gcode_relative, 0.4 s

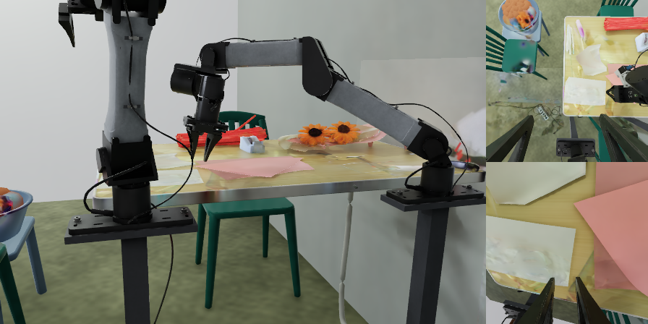R 301 137 51, 0 19 -98, 0 -98 -19, 31. L 276 359 314, 51 1 -86, 2 -100 0, 92. Camera -709 325 262, 94 -28 -22, -28 -96 1

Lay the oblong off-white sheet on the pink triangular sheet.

T1 G91 G1 X-1.3 Y3.1 Z-2.2 A0.1 B0.4 C-2.1 S31.7
